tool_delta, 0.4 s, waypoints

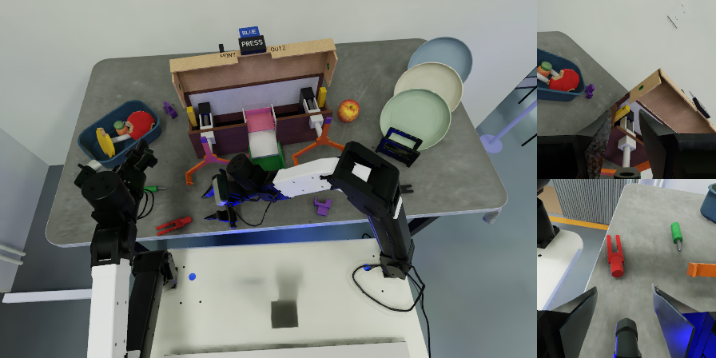R -182 770 321, -83 53 -15, -22 -6 97, 58. L -299 558 381, -9 18 98, 69 -70 19, 31. Camera 819, -1 88 47, 100 1 0

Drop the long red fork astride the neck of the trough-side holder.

R499493517518508498501 L500500500500500500500
